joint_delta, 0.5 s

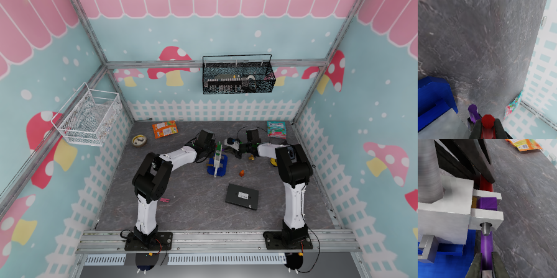R joints 14 125 76 1 -49 -53, 457 -60 51, 24 84 -48, 96 -16 21, 11. L joints -33 114 79 -7 -1 -106, 456 15 90, 62 -38 -68, 69 -12 71, 11. Camera -125 46 876, 63 -1 -78, -1 -100 0

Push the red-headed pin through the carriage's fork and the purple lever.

R479471485472492476512 L502496499495498499512
